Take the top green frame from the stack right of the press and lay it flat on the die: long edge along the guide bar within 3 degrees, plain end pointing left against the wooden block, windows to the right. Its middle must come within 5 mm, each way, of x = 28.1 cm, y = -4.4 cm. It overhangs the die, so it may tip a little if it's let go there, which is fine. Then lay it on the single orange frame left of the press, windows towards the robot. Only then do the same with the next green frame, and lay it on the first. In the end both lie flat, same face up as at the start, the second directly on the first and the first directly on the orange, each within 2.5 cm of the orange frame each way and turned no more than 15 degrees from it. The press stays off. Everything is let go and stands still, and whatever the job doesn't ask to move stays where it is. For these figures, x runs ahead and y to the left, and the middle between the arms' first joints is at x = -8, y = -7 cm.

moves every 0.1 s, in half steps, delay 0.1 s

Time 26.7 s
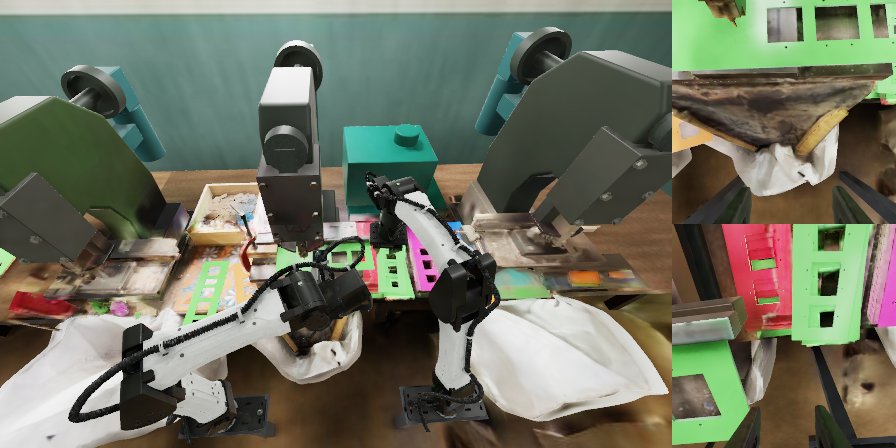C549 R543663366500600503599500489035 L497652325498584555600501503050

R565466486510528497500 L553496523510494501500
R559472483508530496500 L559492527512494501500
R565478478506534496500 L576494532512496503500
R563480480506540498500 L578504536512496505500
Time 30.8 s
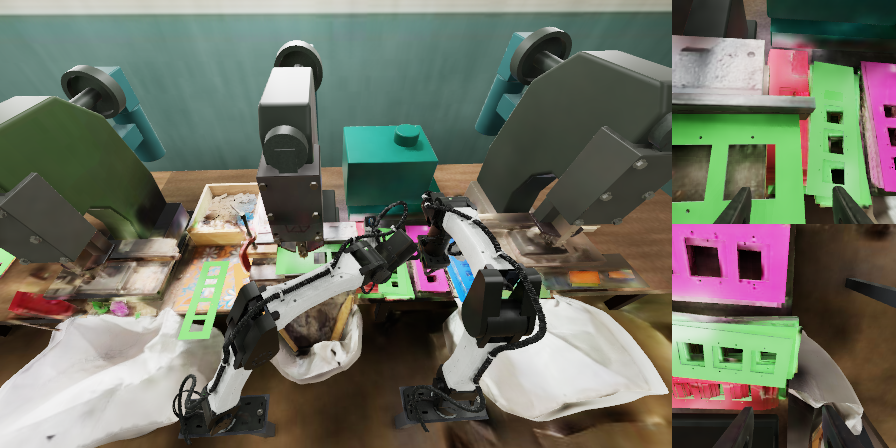C549 R572671358501600499506499400043 L529658363503569572600492504050

R505488482 L491514510504498508500
R505488482 L491514510502498508500
R505488482 L491514510502498508500
R503488482 L491514510502498508500
R503488482 L491514510502498508500
R503488484 L491514510502498506500
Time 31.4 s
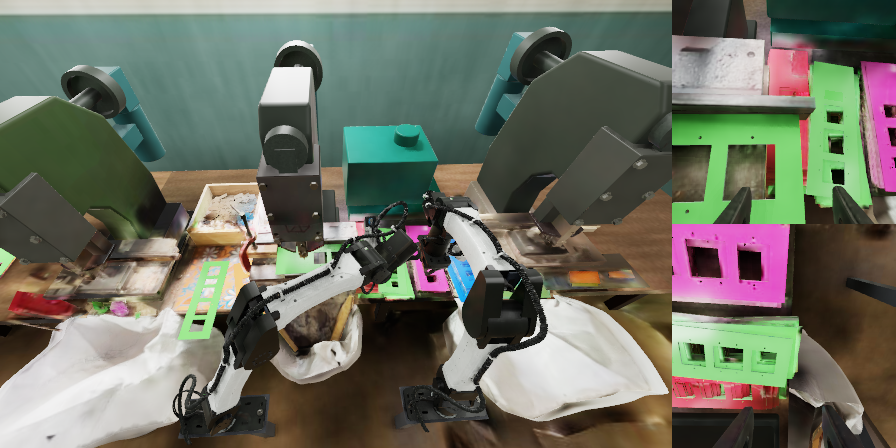C549 R573671358500600499506499400043 L529659363502569572600492504050

R503490484 L494512508502498506500
R503492484 L496508506
R503492484 L496504504
R503492484 L498504502
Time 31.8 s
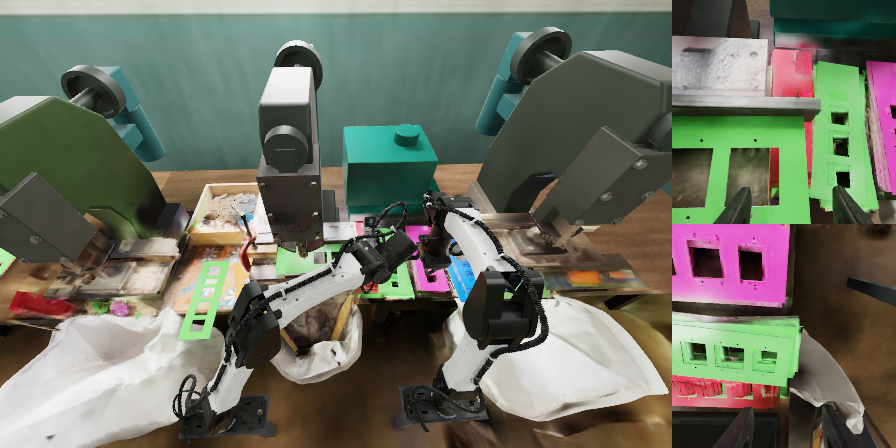C549 R573671358500600500506500400043 L529660363501569572600494505050

R501492484 L498502502
R503492484 L498504502
R501494484 L498504502
R501496486 L498504502
R501496486 L498506504504498502500
R501496486 L498508506506498504500
